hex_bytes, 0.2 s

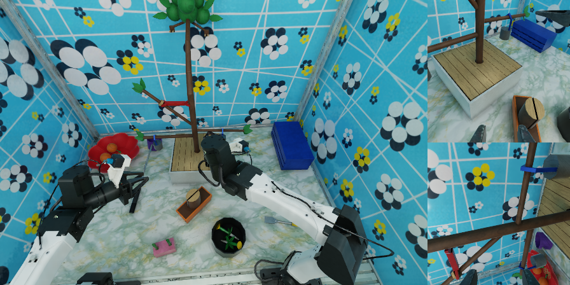R -17 521 460, -20 30 93, 2 95 -30, 38. L -239 569 337, 67 34 66, 73 -15 -67, 26. Camera 839, -1 76 65, 100 1 0

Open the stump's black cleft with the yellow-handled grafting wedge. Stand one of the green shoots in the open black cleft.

8B88B079A75E7FE83592A72785E7C17A077F87BB83
